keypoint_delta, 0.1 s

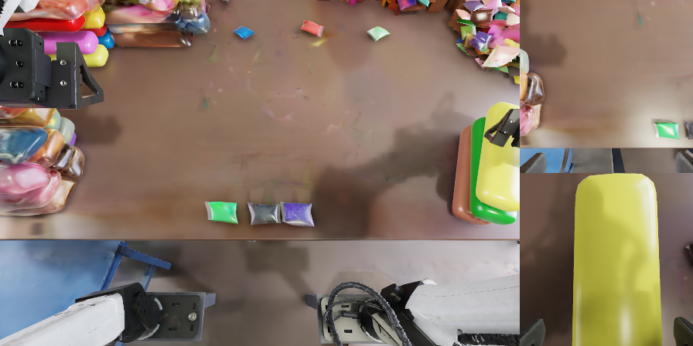R 515 415 261, 22 85 48, 89 2 -45, 94. L -260 234 222, 0 89 45, 100 0 -1, 94. Camera 549, 0 91 42, 100 0 0

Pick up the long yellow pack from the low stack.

R504531499506496506506492506
